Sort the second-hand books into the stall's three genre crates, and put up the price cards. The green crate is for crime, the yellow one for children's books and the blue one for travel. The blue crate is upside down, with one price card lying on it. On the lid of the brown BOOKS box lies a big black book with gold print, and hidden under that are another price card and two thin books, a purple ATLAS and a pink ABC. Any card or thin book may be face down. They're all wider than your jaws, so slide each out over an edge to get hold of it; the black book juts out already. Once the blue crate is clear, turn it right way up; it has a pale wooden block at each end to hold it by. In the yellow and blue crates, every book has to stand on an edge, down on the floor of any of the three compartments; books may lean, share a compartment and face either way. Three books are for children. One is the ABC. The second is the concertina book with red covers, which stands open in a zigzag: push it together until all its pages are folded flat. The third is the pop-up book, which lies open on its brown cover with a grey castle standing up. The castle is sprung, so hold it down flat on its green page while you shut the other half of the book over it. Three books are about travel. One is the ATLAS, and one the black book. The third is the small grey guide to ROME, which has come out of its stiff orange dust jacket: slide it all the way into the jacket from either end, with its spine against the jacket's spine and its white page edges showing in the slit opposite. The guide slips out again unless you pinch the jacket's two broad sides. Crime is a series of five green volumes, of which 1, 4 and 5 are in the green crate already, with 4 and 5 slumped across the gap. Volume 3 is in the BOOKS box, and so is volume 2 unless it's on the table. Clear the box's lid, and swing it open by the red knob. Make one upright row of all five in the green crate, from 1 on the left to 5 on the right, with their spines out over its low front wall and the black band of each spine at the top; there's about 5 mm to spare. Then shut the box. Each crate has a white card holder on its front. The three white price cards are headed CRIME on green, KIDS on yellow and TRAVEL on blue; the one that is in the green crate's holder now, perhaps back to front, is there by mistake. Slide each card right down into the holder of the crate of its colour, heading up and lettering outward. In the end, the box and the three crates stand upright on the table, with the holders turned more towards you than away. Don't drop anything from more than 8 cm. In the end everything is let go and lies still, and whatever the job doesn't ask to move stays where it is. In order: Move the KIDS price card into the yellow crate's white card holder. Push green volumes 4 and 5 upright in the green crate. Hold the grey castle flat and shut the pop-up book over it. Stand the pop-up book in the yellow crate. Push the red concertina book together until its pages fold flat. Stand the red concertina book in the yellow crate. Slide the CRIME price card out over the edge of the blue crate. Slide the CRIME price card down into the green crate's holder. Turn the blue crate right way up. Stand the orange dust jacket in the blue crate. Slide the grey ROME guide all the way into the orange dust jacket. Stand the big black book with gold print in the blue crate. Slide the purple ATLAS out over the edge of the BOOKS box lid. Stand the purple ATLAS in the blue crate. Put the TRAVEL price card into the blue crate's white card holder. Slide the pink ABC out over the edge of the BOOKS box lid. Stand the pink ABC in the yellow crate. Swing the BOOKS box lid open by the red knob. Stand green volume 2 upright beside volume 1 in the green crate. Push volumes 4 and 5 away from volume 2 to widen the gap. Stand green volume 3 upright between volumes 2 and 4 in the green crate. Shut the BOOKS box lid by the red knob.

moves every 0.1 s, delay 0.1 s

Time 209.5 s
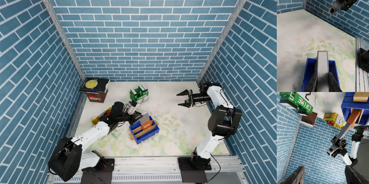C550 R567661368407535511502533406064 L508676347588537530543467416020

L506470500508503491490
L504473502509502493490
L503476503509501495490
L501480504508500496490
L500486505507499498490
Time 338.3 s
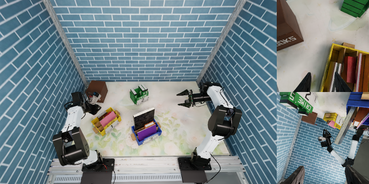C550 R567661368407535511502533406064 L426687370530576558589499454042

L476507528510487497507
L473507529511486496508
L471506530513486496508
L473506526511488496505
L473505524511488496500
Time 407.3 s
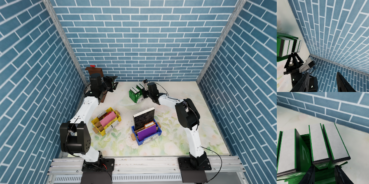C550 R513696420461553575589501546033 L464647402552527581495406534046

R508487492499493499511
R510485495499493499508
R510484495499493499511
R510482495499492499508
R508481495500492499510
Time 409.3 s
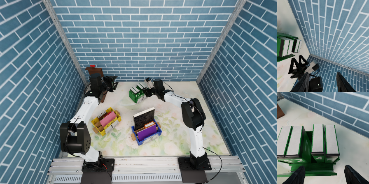C550 R517690418449555566579501561063 L464647402552527581495406534046

R499500502
R499500502
R499500502
hold
hold
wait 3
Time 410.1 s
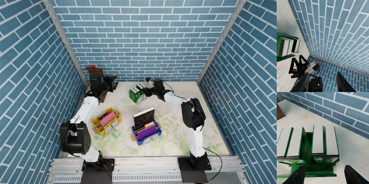C550 R517690419449554566579500561063 L464647402552527581495406534046

R498504504
R496505507
R493508510500499500500
R491514511
R489520510
R489521509
R490517506
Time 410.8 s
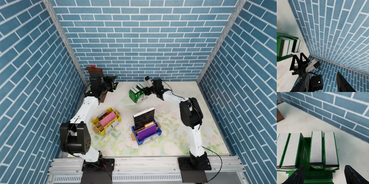C550 R515690423448553567579500561063 L464647402552527581495406534046

R491514505
R492513505
R492514505
R494516503497500499500
R494518502497500498500
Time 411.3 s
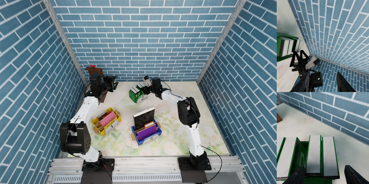C550 R513691426447551568579500561063 L464647402552527581495406534046

R493519503497500498500
R492519504497500498500
R493518502497500498500
R494517499496500498500
R495516497496500498500
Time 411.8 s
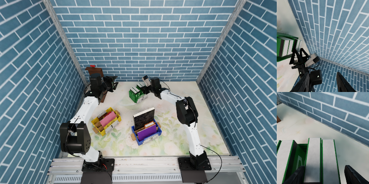C550 R512693429447551568579500561063 L464647402552527581495406534046

R496515497496500498460
R496515496496500498460
R497515497497500498460
R497515497497500498460
R497515497497500498460
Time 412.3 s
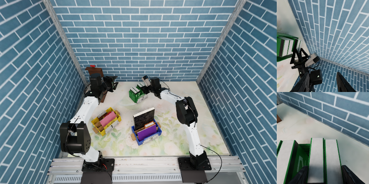C550 R511693428447551567579500562052 L464647402552527581495406534046

R498514497497500498490
R498514497497500498490
R498514496497500498490
R499514496497500499490
R499514496497500499490
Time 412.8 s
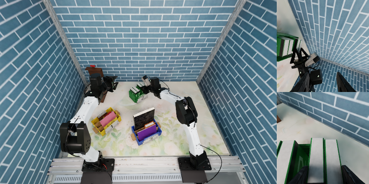C550 R511693429447551568579500562052 L464647402552527581495406534046

R499514496497500499490
R499514496497500499490
R499514496497500499490
R499514496497500499490
R499514496497500499490
R499514496497500498490
R499513496497500499490
R499514496497500499490
R499510496497500499490
R500506496497500498490
R500503496497500499490
R501500497497500499490
R504500498497500499490
R506500500497500499490
R506500500
R507501500
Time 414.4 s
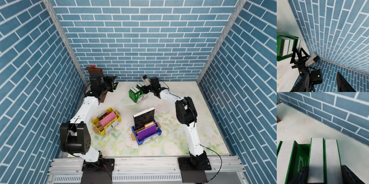C550 R511693429448552567579500561052 L464647402552527581495406534046

R507504500
R507506500
R507508500
R507511500
R507513500
R507515500
R507515500
R507515500
R507514499
R507515499
R507515499
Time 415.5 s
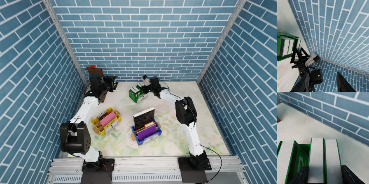C550 R511693429447552567579500561052 L464647402552527581495406534046

R507514499
R507514499
R507514499
R507514499
R507514499
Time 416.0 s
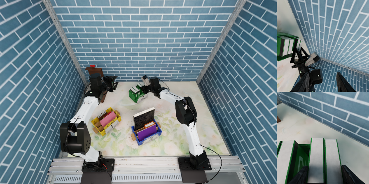C550 R511693429447552567579500562052 L464647402552527581495406534046

R507514499
R507514499497500498490
R507514499497500498490
R507514499497500498514
R507514499497500498509
R507514499497500499508
R505502499
R504496498
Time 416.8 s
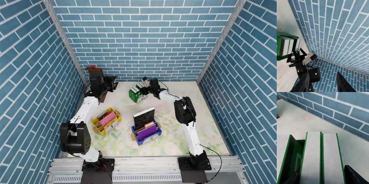C550 R511698429447553566578501562061 L464647402552527581495406534046

R504496498
R504496497
R508493492
R511489488
R516482481
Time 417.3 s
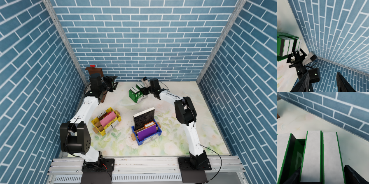C550 R511697428447554566578502562061 L464647402552527581495406534046

R519476478
R518474479
R514473484
R507475492503500501500
R502476498504500501500
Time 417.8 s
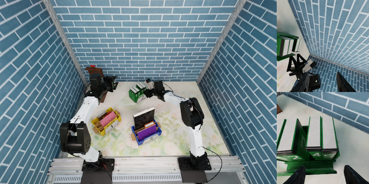C550 R519695419449558564579502561061 L464647402552527581495406534046

R499475503505500502500
R497473505507500503500
R496468508509500504500
R495466509510500504500
R495466509510500504500
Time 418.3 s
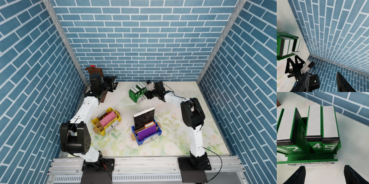C550 R520698417450561561579503561061 L464647402552527581495406534046

R496468509509500504500
R496473508507500504500
R497482506505500502500
R498491504
R499498501
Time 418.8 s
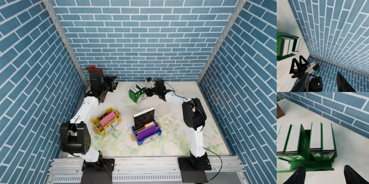C550 R519690419448555566579501562061 L464647402552527581495406534046

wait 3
R497502501
R494502502499499500500
R492504504498498499500
R492510504496498498500
R493519503494498497500
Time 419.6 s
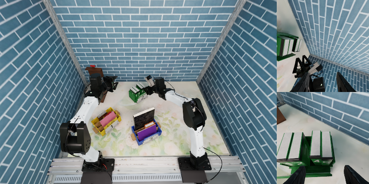C550 R518684421447551568579499562061 L464647402552527581495406534046

R493531501492498496500
R494541499490498495500
R493542498490498495500
R494539497491498496500
R494533496492498497500
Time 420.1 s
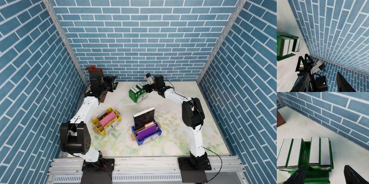C550 R516683424447551568578499562061 L464647402552527581495406534046

R493534498493498497500
R490536501493499497500
R488540504493499497500
R487543504493499497500
R491540501492499497500
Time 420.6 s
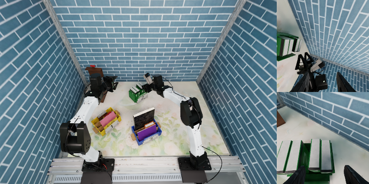C550 R514684426447551567578499563061 L464647402552527581495406534046

R493538501493499497500
R493535502493499497500
R492535503494500498500
R493536501493500497500
R493539499492500497500
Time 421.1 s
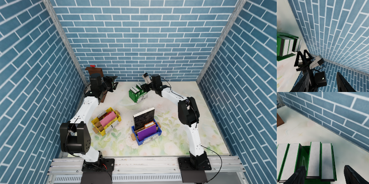C550 R512686428446551567578499563061 L464647402552527581495406534046

R493538500493499497500
R492538501493499498500
R494537499493500497500
R496536497493500497500
R496535495493500497500
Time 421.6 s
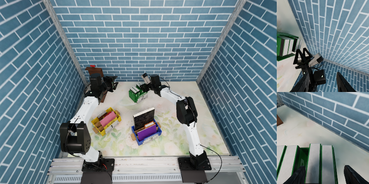C550 R511688430446552567577499563061 L464647402552527581495406534046

R496533495493500498500
R497533496493500498500
R497533496493500498500
R498530496493500498500
R499522496495500498500
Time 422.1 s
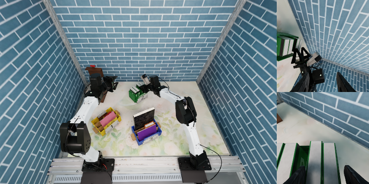C550 R510692429447554565577499564061 L464647402552527581495406534046

R500511498497500499500
hold
R500497500
R500497500
R500497500
R501497500
R501497500
R501497500
R501497500
R501497500
R501498500
R501497501501500500460
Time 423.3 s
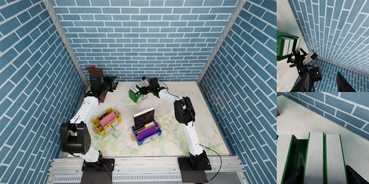C550 R510697428448557563577501564061 L464647402552527581495406534046

R501498500500500500460
R500497500501500500460
R500497500501500500460
R501498501501500500460
R500495500
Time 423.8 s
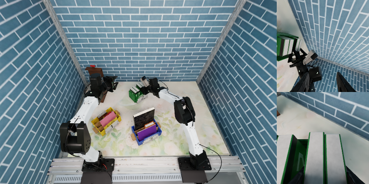C550 R510697429448557563577501563052 L464647402552527581495406534046

R500491500
R500488500
R501485500
R501482500
R500479500
R500479500
R500480500
R500480501
R500480501
R500480501
R500480501
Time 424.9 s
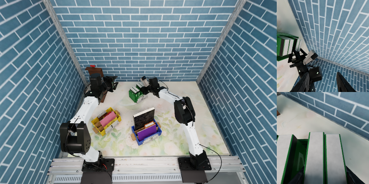C550 R510697428448558563577501563052 L464647402552527581495406534046

R500481501
R499481502
R499482502503500501490
R499483502503500501490
R499483503504500502490
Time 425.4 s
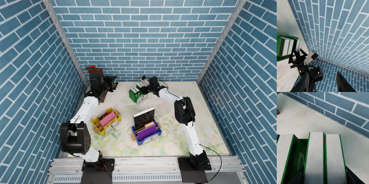C550 R510697428449560561578502563052 L464647402552527581495406534046

R498484504504500502490
R498485504505500502490
R497486505505500502490
R498486505505500502490
R498487505505500502490
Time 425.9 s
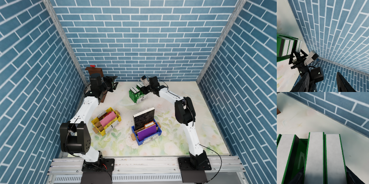C550 R510696427449561561577502563052 L464647402552527581495406534046

R498488505504500502490
R497490505504500502490
R497492504503500502490
R497493504503500502490
R498493504503500502490
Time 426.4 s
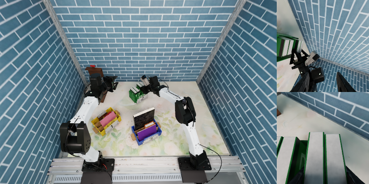C550 R510694427449560562577501563052 L464647402552527581495406534046

R499495503
R499499502
R499503501
R499505500
R499505500
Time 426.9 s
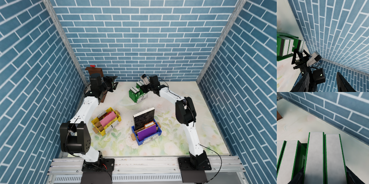C550 R510691428448557564578500563052 L464647402552527581495406534046

R499505500
R500506500
R500505500
R499505500
R499506499
R500506500
R503506502
R505506503
R505506503499500499490
R505506503
R505506503
R505507503
R504511502
R504515502
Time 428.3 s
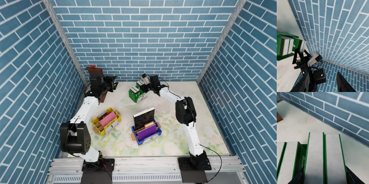C550 R510690429447556564577500563052 L464647402552527581495406534046

R504516502
R504519502
R504522501
R504523501
R504526501498500498490
R505530501497500497490
R505530500497500497490
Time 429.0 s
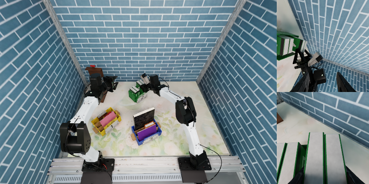C550 R510689429447555565577500563052 L464647402552527581495406534046

R505530500497500497490
R505530500497500497490
R505530500496500497490
R505531500496501497490
R505531500496501497490
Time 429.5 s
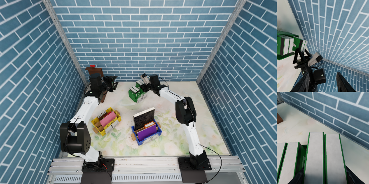C550 R509689430447554565577499564052 L464647402552527581495406534046

R506530499496501497490
R506529498495501497490
R506527497494501496490
R506524496494501496490
R506521495494501496490
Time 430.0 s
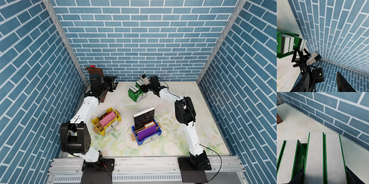C550 R509692431445552566576499565052 L464647402552527581495406534046

R506516494494501497490
R505510494495501497490
R504503495496501498490
R503501495497500499490
R502500496
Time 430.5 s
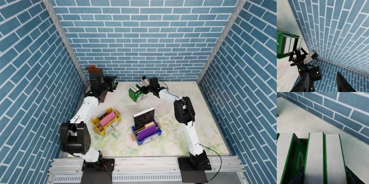C550 R510697430448555565577498564052 L464647402552527581495406534046

R501498497
R501498497
R501499497
R501498497
R501499497
R502499497
R501499497
R501499498
hold
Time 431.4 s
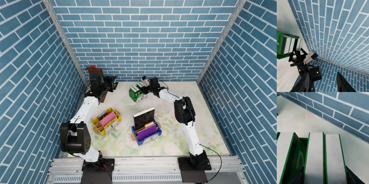C550 R511697430448556564577499564052 L464647402552527581495406534046

hold
hold
hold
hold
hold
